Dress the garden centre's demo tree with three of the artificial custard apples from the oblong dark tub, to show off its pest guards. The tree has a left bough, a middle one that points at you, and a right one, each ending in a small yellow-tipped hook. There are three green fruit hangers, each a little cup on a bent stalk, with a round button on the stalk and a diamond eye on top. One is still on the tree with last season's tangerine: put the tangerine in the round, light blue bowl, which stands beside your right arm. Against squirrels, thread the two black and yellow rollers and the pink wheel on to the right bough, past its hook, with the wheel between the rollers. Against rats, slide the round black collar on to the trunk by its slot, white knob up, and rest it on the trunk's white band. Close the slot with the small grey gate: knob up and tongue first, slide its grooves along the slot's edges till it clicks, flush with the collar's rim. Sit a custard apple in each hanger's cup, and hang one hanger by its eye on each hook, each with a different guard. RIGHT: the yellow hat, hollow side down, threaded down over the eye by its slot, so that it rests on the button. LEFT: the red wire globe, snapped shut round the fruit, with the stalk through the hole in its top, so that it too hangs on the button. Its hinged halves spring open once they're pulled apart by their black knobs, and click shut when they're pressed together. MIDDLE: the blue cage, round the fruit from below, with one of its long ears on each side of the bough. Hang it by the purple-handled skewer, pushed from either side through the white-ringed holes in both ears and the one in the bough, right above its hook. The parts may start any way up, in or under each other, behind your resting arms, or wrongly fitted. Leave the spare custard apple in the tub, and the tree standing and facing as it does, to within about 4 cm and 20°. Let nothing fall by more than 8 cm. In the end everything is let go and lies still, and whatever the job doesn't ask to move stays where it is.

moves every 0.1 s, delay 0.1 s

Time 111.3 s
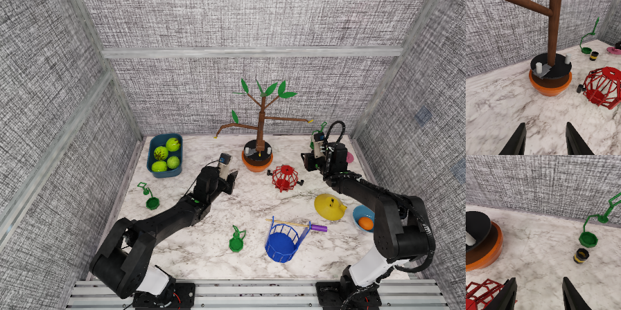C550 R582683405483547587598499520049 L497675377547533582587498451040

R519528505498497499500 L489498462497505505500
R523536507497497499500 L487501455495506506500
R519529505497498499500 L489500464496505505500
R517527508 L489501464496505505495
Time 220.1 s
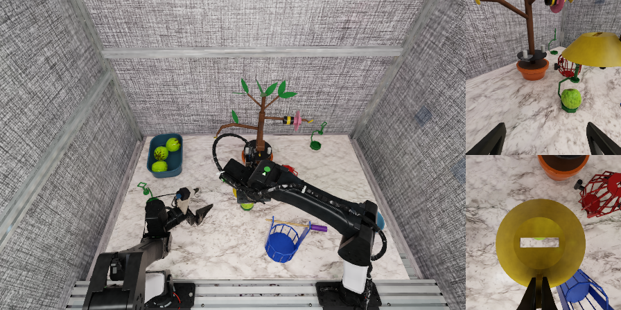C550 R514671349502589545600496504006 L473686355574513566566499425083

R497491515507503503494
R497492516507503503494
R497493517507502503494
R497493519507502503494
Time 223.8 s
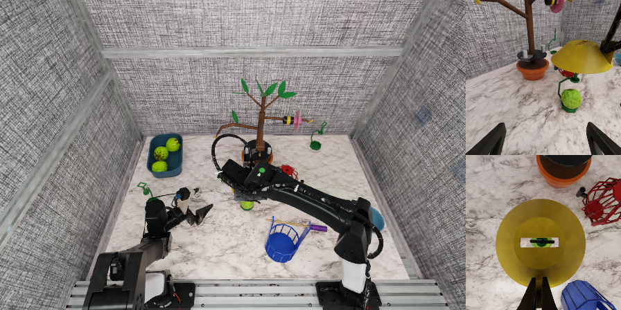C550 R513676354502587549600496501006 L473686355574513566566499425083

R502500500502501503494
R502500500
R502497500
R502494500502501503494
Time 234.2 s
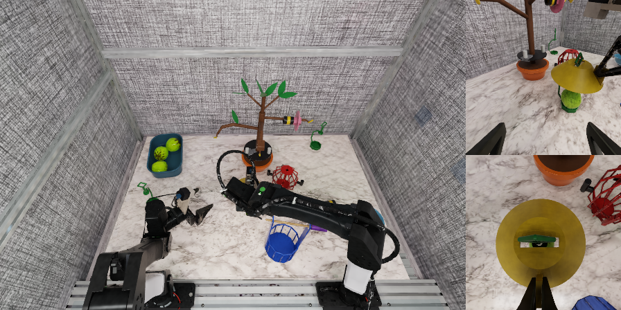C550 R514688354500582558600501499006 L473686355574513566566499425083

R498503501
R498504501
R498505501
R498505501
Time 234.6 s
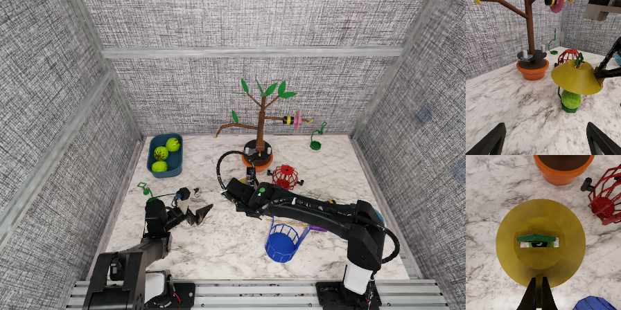C550 R513689354500581558600501499006 L473686355574513566566499425083

R498505501
R498505501
R498505501
R498505501
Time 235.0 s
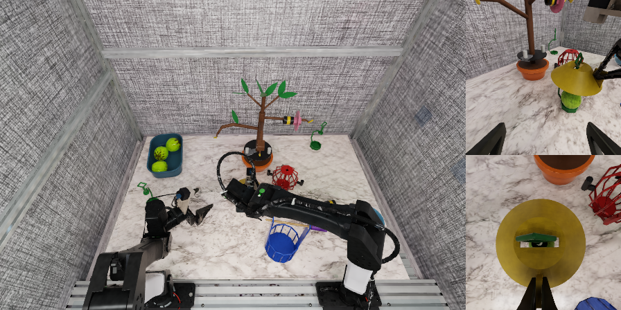C550 R513690354500581558600501499006 L473686355574513566566499425083

R498506500
R499506500
R499505500
R498503500
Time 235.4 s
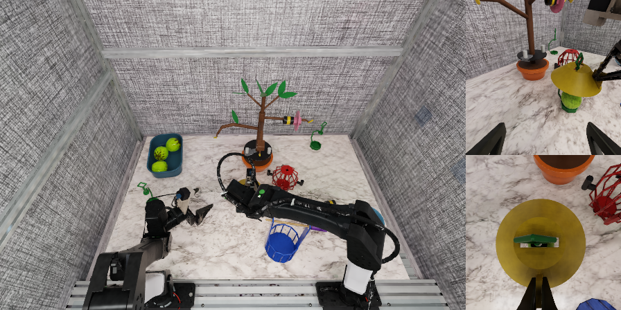C550 R514691354500581558600501498006 L473686355574513566566499425083

R497502500
R498502500
R498502500
R498502500
R498502500
R498502500
R498502500
R498502500
R498502500
R498503500
R498502500
R499502500
R499503500
R499503500
R499503500
R499503500
R499503499
R499503499
R499503499
R499503499
R499503499
R499503499
R499506500
R500508500
R500511500
R500513500
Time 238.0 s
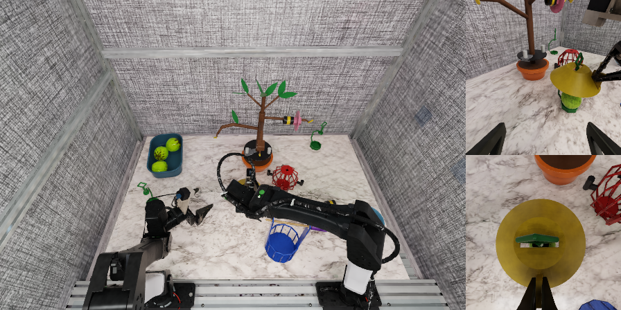C550 R513691354500581559600502498006 L473686355574513566566499425083

R499513500
R499513501
R499515501
R499516501
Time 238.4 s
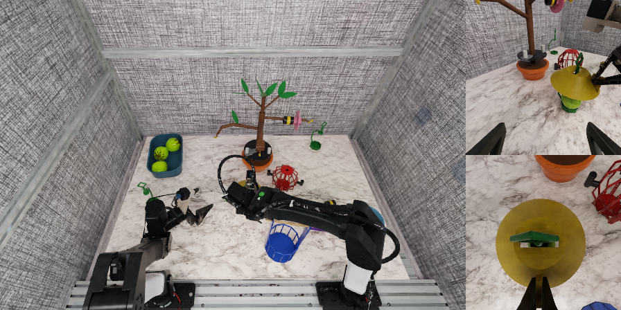C550 R513693354499581559600502498006 L473686355574513566566499425083

R499516501
R499516501
R499513501
R499511501
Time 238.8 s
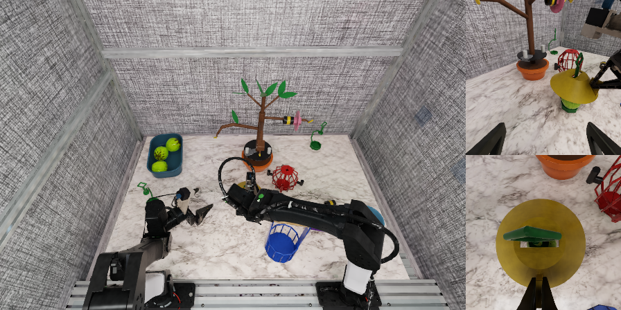C550 R513696354499581559600502498006 L473686355574513566566499425083

R499509501
R500508500
R500508500
R500508500
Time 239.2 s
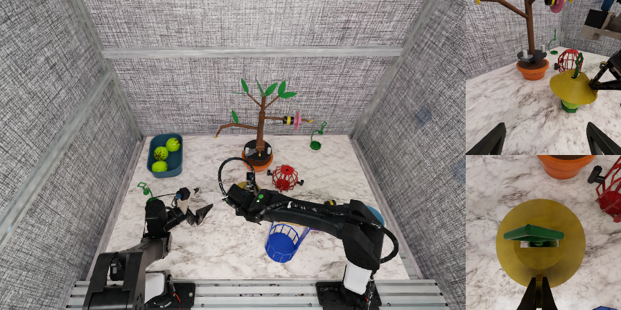C550 R513696354499581559600503498006 L473686355574513566566499425083

R500508500
R500508500
R500508500
R500508500
R500507500
R500504500
hold
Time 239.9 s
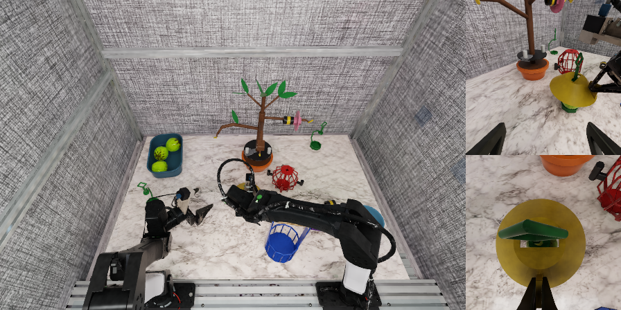C550 R513698354500581558600501498006 L473686355574513566566499425083

hold
R501501500500500500524
R501501500500500500524
R501501500500500499518
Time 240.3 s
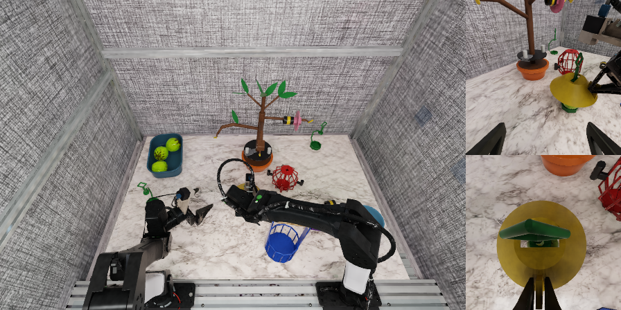C550 R513698354499581558600502499029 L473686355574513566566499425083

hold
hold
hold
hold
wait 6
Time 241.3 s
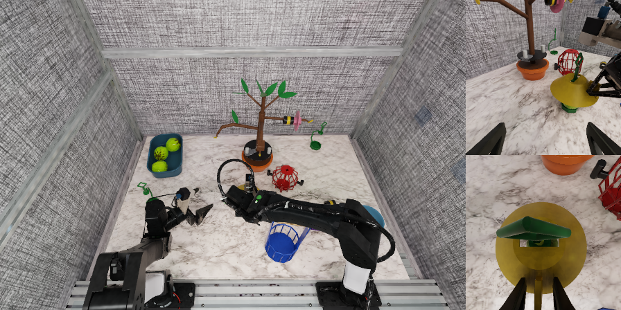C550 R513699354500581558600501498029 L473686355574513566566499425083

R500498501
R500498501
R500498501
R499498501
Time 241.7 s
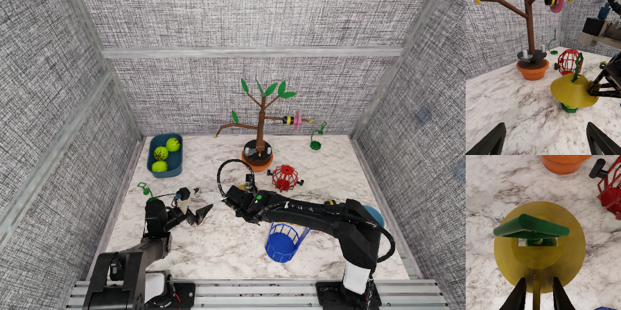C550 R513699354500581558600501498029 L473686355574513566566499425083

R499498501
R499498501
R499498501
R499498501
R499498501
R499498501
R499498501
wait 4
R501485500 L486499499498492501491
R501470500 L472499499497484501491
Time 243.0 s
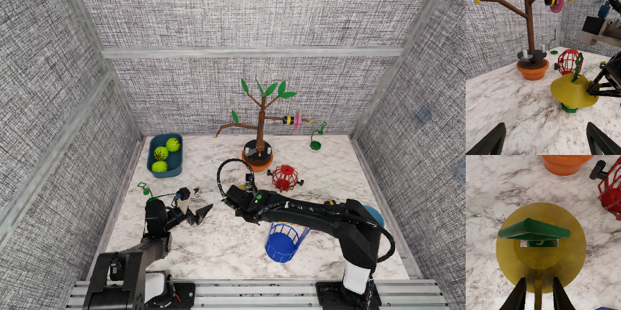C550 R513698354500581558600501498029 L472686355574513566567499425081

R501472500 L474500499497485501495
R503467499 L470507499494482501490
R507464496 L466514499490479500490
R506468496 L471513498491483500494
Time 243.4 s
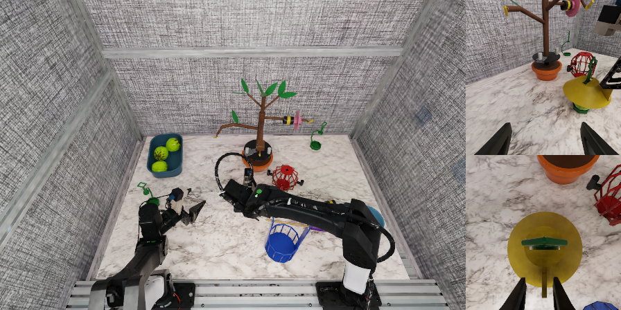C550 R512689355500581558600501498029 L463683355561513578579501439065

R507463496500501501500 L469511498491482500491
R511461494 L466515498489480499491
R510463494 L470514498491482499495
R516461492499503502500 L472510498493483499490
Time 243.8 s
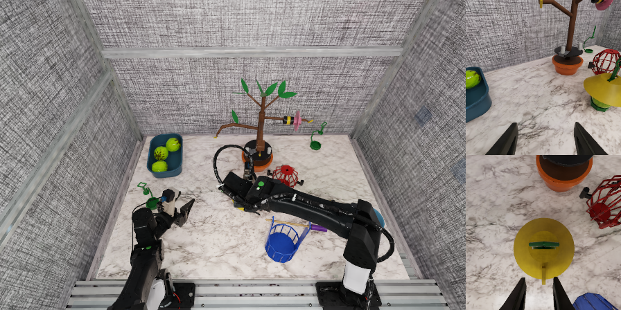C550 R511679355500581558600502498029 L453682354545516588589501454057

R526463488497505502500 L472513498491483498490
R532459486496506503500 L469513498491482498494
R536455485496508505506 L468509497492481498492
R540457484495509506506 L468507498493481499492
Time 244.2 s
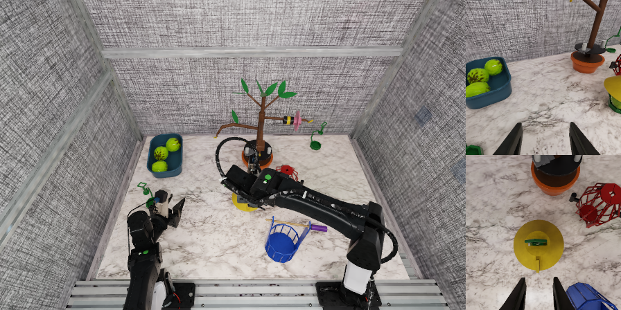C550 R517669352502582557600502495031 L445684354531521593595499469044

R543462484493510506500 L468505498494481499495
R534473485493508505500 L475503499495485499500
R537479486492509506500 L474499500496485499500
R541483486491511507500 L471496500497484500500
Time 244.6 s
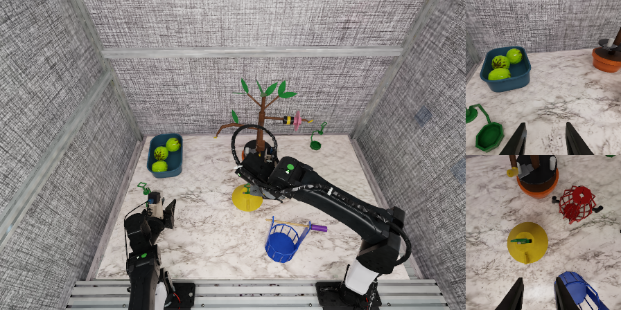C550 R527659350503584554599505486034 L438687353517526595599497483039

R547482486490513509500 L467493500498481500500
R550485487489515510506 L463493499498479501495
R549490488489516511506 L461494499497478501495
R541495489489514510500 L464492499498480501500
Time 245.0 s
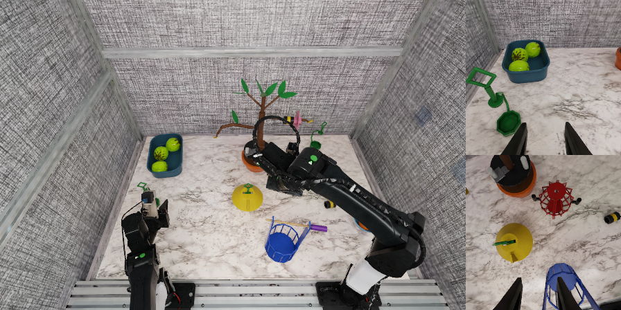C550 R539656349506588547596509472038 L430688353502530596600498499036

R539505490488514510500 L463492501498480501500
R539513491487514511500 L461494504498479500500
R533514491489512510500 L465496504498481500500
R530515494490512511506 L471496514501486501500
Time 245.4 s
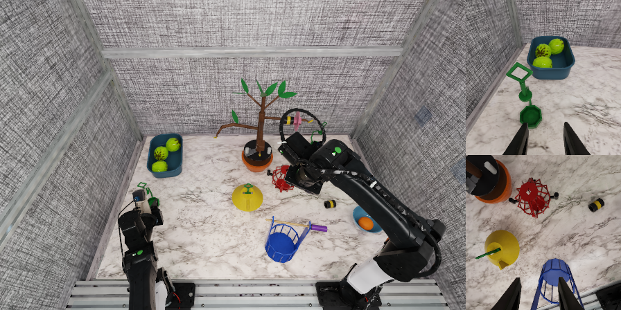C550 R555657350507593536587512452040 L419690353483536592598499519035

R528517496490512512506 L477493523504490502500
R525517498491511512500 L481487526507494503500
R525520501492512512500 L486482520508495503500
R522521503493511512500 L491473513510497504500
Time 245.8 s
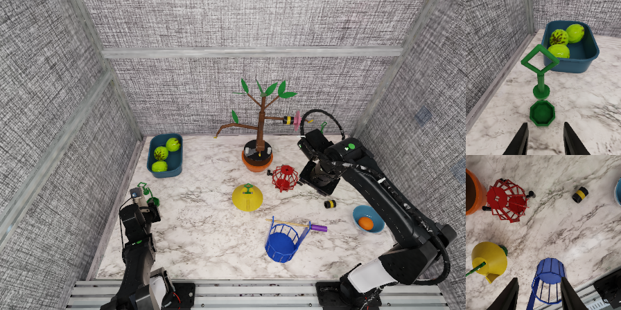C550 R566663350505597525577512438045 L414696357477542588597499526035

R520520503494510512500 L494471510511498504500
R521522505494511512505 L495477508508498503500
R521524506494511512505 L496481506507498502500
R520525506494510512500 L497484505506499501500
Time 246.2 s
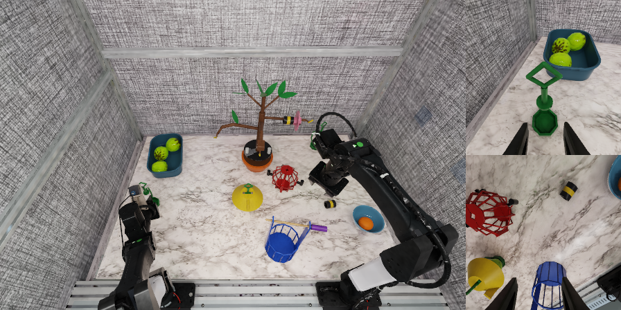C550 R575671352501599517566512426050 L413693358475538589596500527035

R520528508494511512500 L497484505505499501500
R519532510493511512500 L497485505505499501500
R518533510492510511500 L497485504505499501500
R519534510492511512500 L497485504505499501500
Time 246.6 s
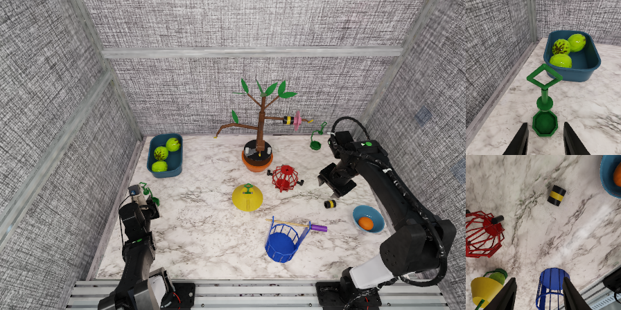C550 R585679355496599510553510416050 L413692358475537589596500527035

R519533510493511512500 L497485504505499501500
R519532509493511512500 L497485505505499501500
R520532509493512511500 L497485505505499501500
R521532509493512512500 L497486504504499501500
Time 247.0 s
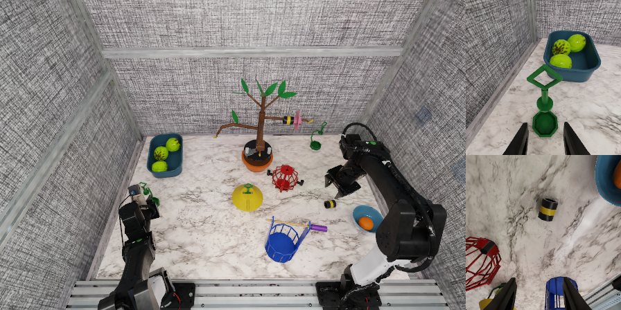C550 R592688359490599504541508409050 L413692359475537590596499527035

R520530508493512511500 L497488503504499501500
R519529506493512511500 L498489503504499501500
R516525506495511510500 L498490503503499501500
R514521507496510510500 L498490503503499501500
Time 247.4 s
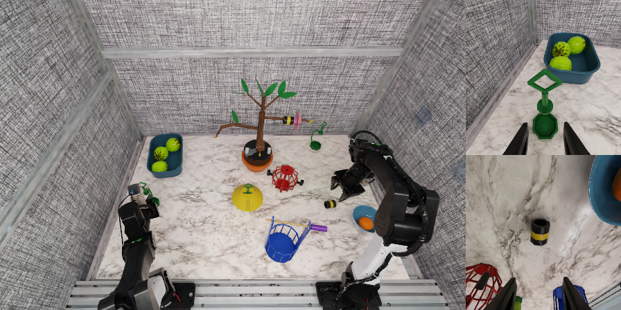C550 R601699361483598496528501404050 L413691359475536590596499527035

R511514507498509509500 L498490503503499501500
R503512505500506507500 L498490503503499501500
R497511502501504506500 L498490503503499501500
R493512501501502505500 L498490503503499501500
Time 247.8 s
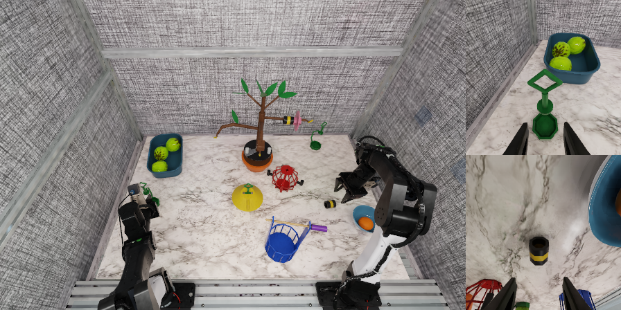C550 R606704364479598495520500402050 L413691359475536590596499527035

R492514497499502505500 L498490503503499501500
R492514496498502505500 L498490503503499501500
R492514496498502505500 L499491502503499501500
R492514495499502505500 L499493502
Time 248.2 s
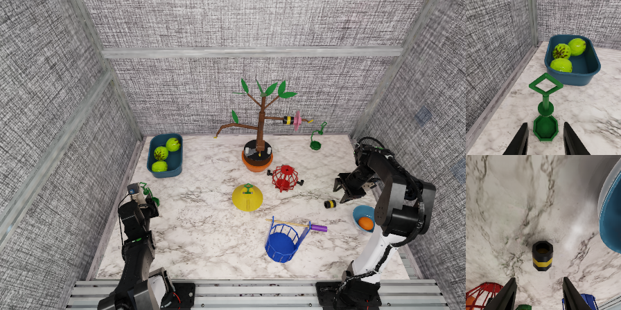C550 R606707364478598496519500402050 L413690359474535590596499528035

R492513495499502505500 L499496501
R492510495499502505500
R492506496499502504500
R492505496498502504500
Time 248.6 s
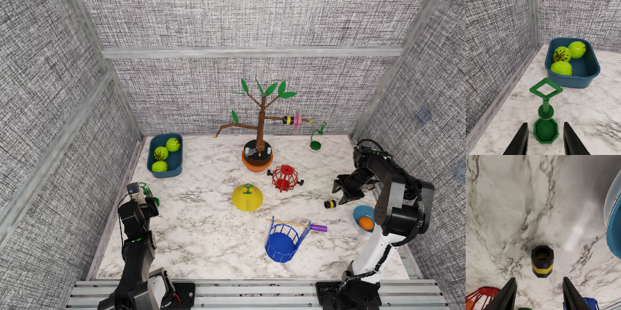C550 R606709364478598496519501402050 L413689360474534590596500528035

R492505494498501505500
R492505494498501505500
R492504494498501505500
R492504494498501505500
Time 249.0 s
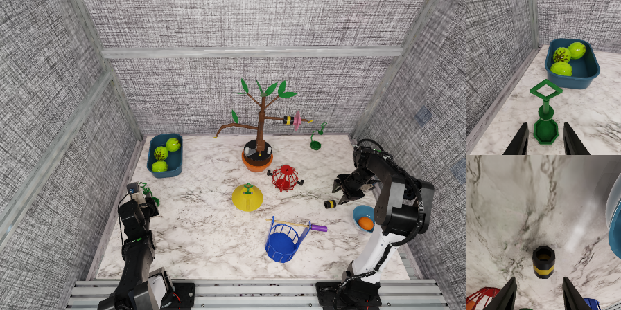C550 R606709365478598497518501402050 L413688360474533591596500528035

R492504494498501505500
R492504494498501505500
R492504494498501504500
R492504494498501504500
R493504494498501504500
R494503495498500504500
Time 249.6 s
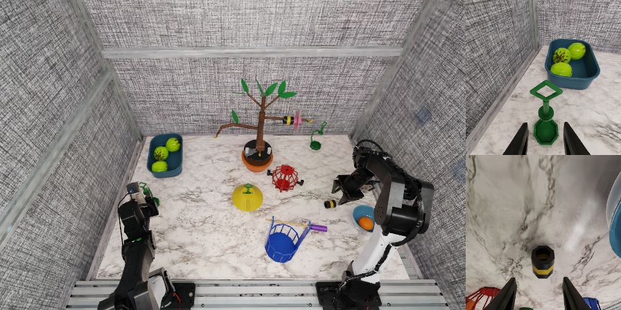C550 R605710364477597496518500402050 L413688360474533591596500528035

R494503495498500503500
R495503495498500503500
R495502495499500503500
R495502495499500503500
R495502495499500503500
R495502496499500503500
R495502496499501503500
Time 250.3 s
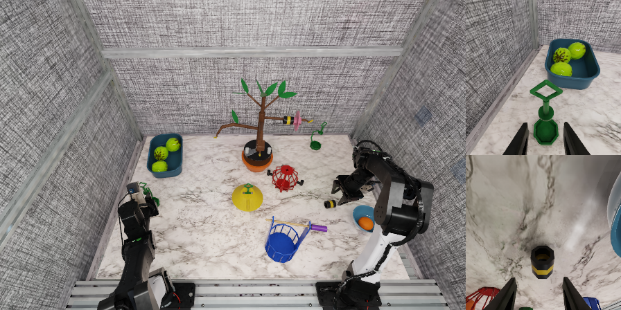C550 R605710364476597496518500402050 L413688360474533591596499528035

R496501497
R496501497
R497501497
R497501497
R497500498
R497500498
R495507497 L499503506
R493514497499500502500 L497505512
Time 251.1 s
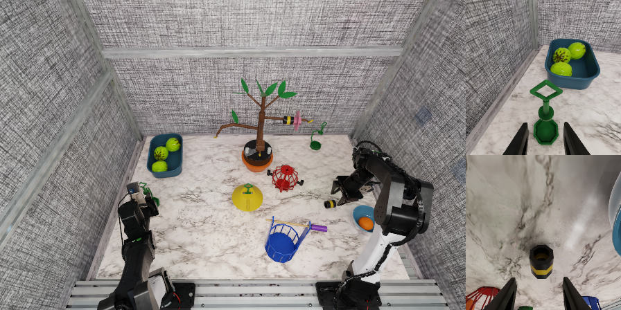C550 R605711364476597496517500402050 L412689360474533591596499528035

R491519497 L496506516
R491519499 L497501516
R491517500 L498496514504501501500
R494511501 L498494510504501501500
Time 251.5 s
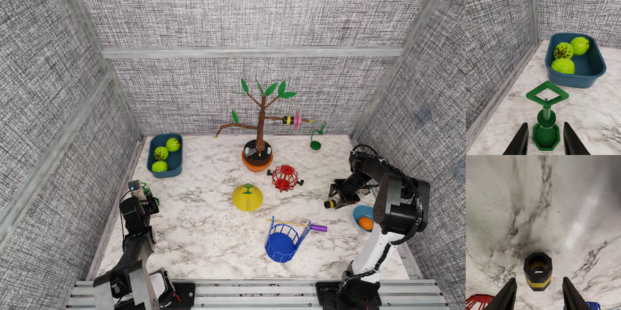C550 R603715363475597494518499402050 L411692364474536590596499528035

R494508501 L499495508503501501500
R494508500 L499497507
R493510498499499501500 L499499508
R493511497 L499501508
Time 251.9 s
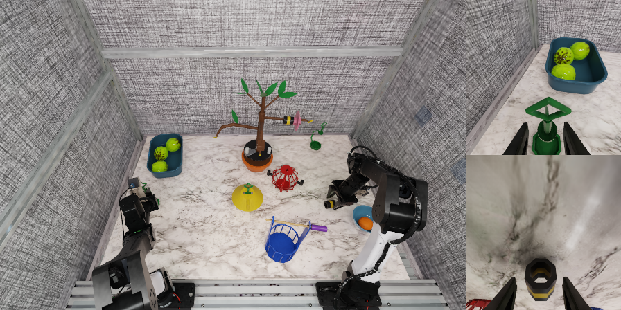C550 R602718363475597495518500402050 L410692367474534590596499528035

R494511498 L499501508
R495508498 L501500506
R496506498 L502499504
R496503498 L502499502
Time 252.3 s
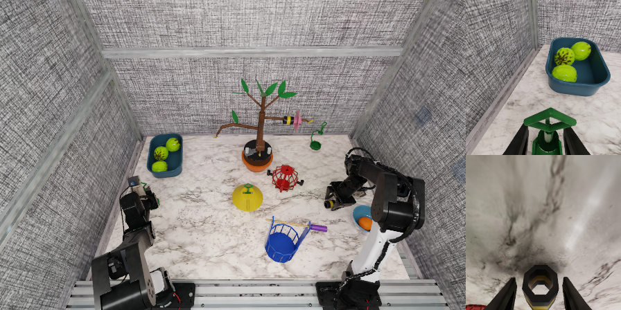C550 R601720363475597495519499402050 L410692369474534590596499528035

R496503497 L502499501
R496503497
R496502497
R496502497
R496502497
R496502497
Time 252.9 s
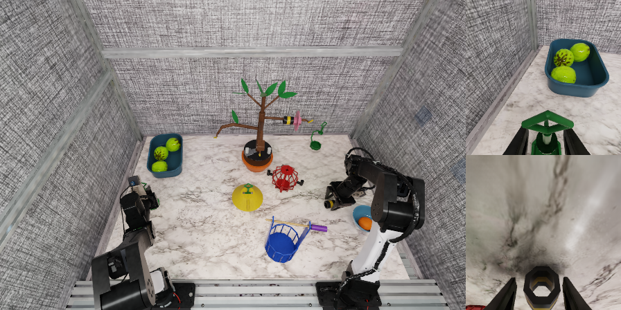C550 R601720363475597495519500402050 L410692369474533591596499528035

R496502497
R497502497
R498502497
R499501498
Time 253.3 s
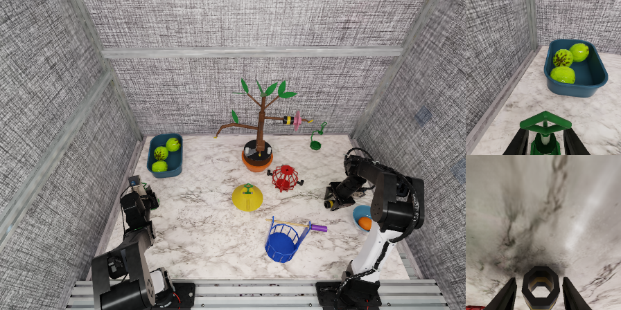C550 R601721363475597494519499402050 L410692369474533591596499527035

hold
hold
R499500499500500501460 L500501499500500500466
R499500499500500501460 L500501499500500500466
R500500499500500501469 L500501499500500500486
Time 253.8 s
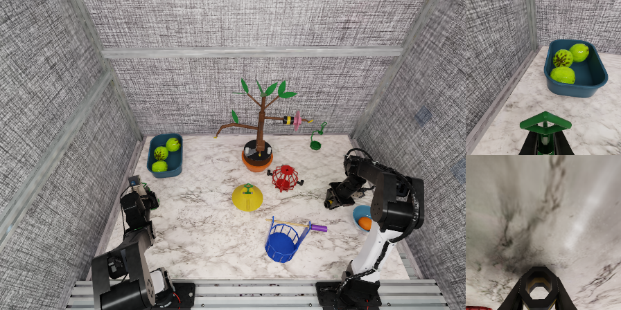C550 R601721363474596494519499402031 L410692369474533591596499527007

R500500500500500500470 L500501499500500500494
R500500500500500500470 L500501499500500500494
L500501499500500500494
hold
L500502499
L500502499
L500502499
